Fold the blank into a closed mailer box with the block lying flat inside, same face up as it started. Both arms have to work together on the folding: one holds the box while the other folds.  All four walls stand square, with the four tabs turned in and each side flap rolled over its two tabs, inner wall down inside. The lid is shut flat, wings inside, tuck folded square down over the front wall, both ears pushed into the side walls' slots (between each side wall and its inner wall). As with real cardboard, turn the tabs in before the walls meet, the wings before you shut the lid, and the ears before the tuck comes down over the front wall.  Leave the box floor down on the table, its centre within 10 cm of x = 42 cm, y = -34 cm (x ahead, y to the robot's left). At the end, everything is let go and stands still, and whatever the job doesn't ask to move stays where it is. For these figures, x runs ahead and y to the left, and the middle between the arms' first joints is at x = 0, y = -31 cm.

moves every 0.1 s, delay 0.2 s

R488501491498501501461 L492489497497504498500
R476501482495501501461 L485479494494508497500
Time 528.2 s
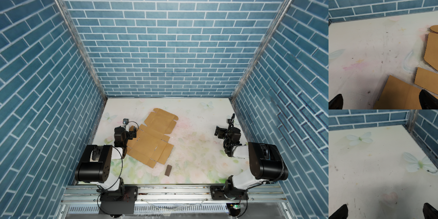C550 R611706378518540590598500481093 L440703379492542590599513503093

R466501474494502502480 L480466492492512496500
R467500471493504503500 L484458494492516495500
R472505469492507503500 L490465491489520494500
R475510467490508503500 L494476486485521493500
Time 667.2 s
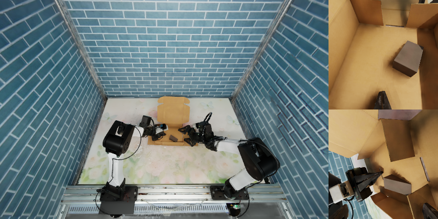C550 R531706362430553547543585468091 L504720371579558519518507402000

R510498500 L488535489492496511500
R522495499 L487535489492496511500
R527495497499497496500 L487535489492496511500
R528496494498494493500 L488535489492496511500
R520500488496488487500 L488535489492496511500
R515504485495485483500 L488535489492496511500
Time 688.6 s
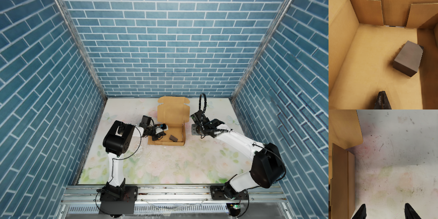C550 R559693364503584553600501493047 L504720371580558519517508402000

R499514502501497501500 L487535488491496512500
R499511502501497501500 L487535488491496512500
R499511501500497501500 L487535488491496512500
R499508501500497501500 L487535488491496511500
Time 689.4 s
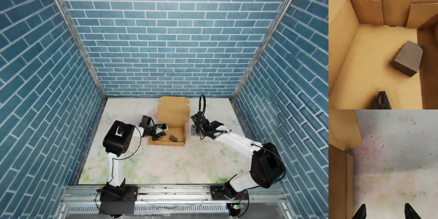C550 R559695365502583555600502493047 L504720371580558519517508402000

R500508500499497500500 L487535488491496511500
R500509500499497500500 L487535489491496512500
R500508500499497500500 L487535489491496512500
R500508500499497500500 L487535488491496512500
R500509500499497501500 L487535488491496511500
R500509500499497501500 L487535488491496512500
R499509500499496501500 L487535488491496512500
R500509499499496500500 L487535488492496511500
R500509499499497500500 L487535488491496512500
R500509499499497501500 L487535488491496512500
R500508499499497501500 L487535488491496511500
R500508499499497501500 L487535489491496511500
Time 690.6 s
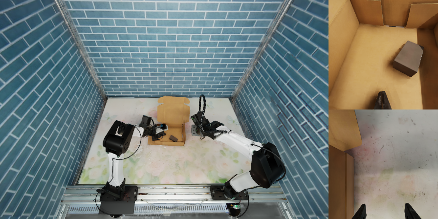C550 R559695365503583555600501493047 L504720371580558519517508402000

R499508499499497501500 L487535488491496512500
R500508499499497501500 L488535488491496512500
R500508499499497501500 L488535488491496511500
R499508499499497501500 L487535488491496512500
R500508499499497501500 L487535488491496512500
R500508499499497501500 L487535488491496511500
R500508499499497501500 L487535488491496512500
R487509501499497501500 L487535488491496512500
R475511502499497501500 L488535488491496512500
R465512504 L487535488491496511500
R460509506 L487535489491496512500
R463506509 L487535489491496512500
R468506510502501502500 L487535488491496511500
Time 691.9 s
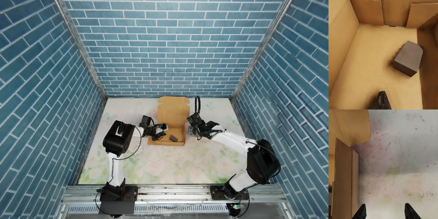C550 R551699365502584554600500496047 L504720371580558519517508402000

R473512511503502501500 L487535488491496511500
R475517512503501501500 L487535488491496512500
R479520515504501502500 L488535488491496512500
R481521517504500502500 L487535488492496511500
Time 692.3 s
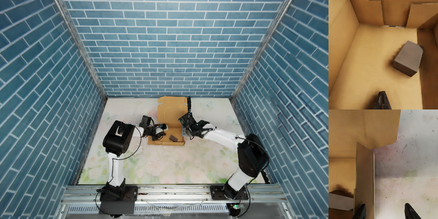C550 R544702367503584555600500496047 L504720371580558519517508402000

R483520518505500503500 L487535488491496511500
R485520516505500503500 L487535488491496512500
R488515512504499503500 L488535488491496512500
R492516508503499502500 L487535488491496512500
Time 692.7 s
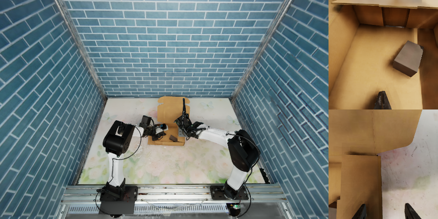C550 R541708372503582557600500494047 L504720371580558519517508402000

R496518505 L487535489491496512500
R498521503 L487535488491496511500
R500520501 L487535488491496512500
R500519501 L487535488491496512500
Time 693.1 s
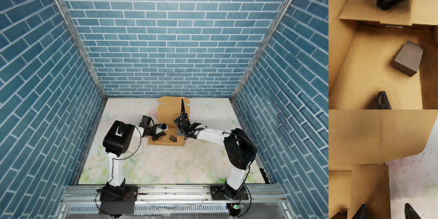C550 R539710374502580560600502494047 L504720371580558519517508402000

R501518500 L487535488491496511500
R501520499 L487535489491496511500
R502521498 L487535488491496512500
R502519498 L488535488491496512500
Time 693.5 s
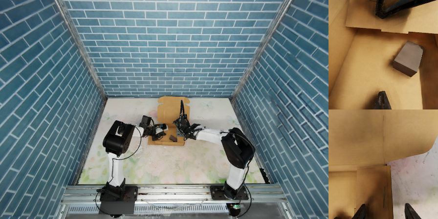C550 R538713375501579561600503494047 L504720371580558519517508402000

R502516498 L488535488491496511500
R502513499 L487535488491496511500
R502512498 L487535488491496512500
R502512498 L487535488491496512500
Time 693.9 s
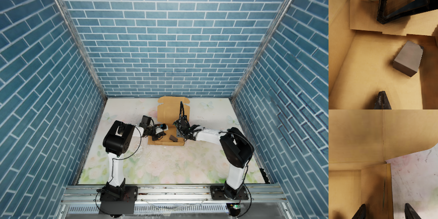C550 R538714374501579561600503494047 L504720371580558519517508402000

R502512498 L487535488491496512500
R502512498 L487535488491496512500
R502512498 L487535488491496511500
R502512498 L487535488491496512500
R502512498 L487535488491496512500
R502511498 L487535488491496511500
R502508499 L487535489491496511500
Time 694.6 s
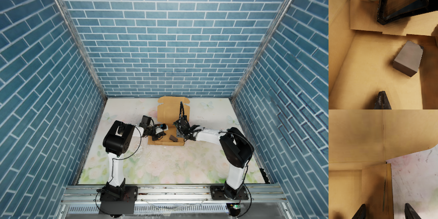C550 R539716374501579561600502495047 L504720371580558519517508402000

R500503499 L487535488491496512500
L488535488491496512500
L488535488491496512500
L487535488491496512500
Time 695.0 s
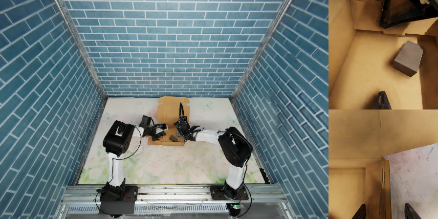C550 R539717374502580560600501495047 L504720371580558519517508402000

L487535489491496511500
L487535489491496512500
R498501500500499501462 L487535488491496512500
R498500500500500501462 L488535488491496511500
R498500500500500500480 L487535488492496511500
R499500500 L487535488491496512500
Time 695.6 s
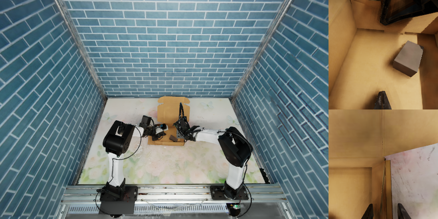C550 R539717374501580560600502496009 L504720371580558519517508402000

L487535488491496512500
L487535488491496512500
L487535488491496512500
L487535488491496512500
L487535488491496512500
L487535489491496511500
L487535488491496512500
L487535488491496512500
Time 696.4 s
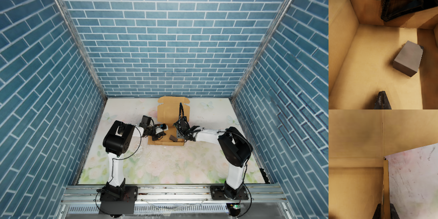C550 R539718374502580560600501496009 L504720371580558519517508402000

L487535488491496512500
L487535488491496512500
L487535488491496511500
L487535488491496511500
R499495500500501500540 L489521491493497509500
R499491499500501501540 L492507493495498507500
R500490495496506502540 L493493495497499504500
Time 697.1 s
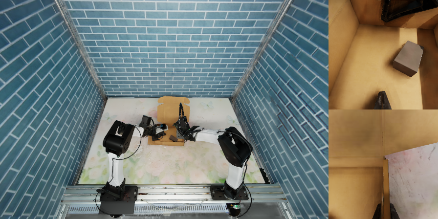C550 R539718374502580559600501496027 L504720371580558519517508402000

R501490490492511503538 L495480498499500502500
R501490485488516504529 L491467500499500501500
R502494479485519504510 L488454504502500499500
R503502477486515502500 L492452508505500498500
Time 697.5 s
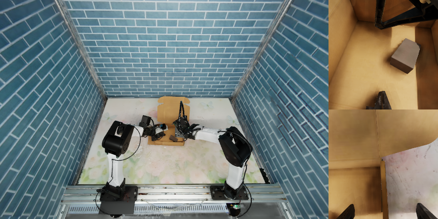C550 R539714374504583556599503487085 L502720369577561516518502402000

R505506472483516502500 L491450511503498497500
R505506470482518502500 L490454512498495497500
R503504473480520504500 L487461512492491498500
R503502474479521505500 L485465511489489499500
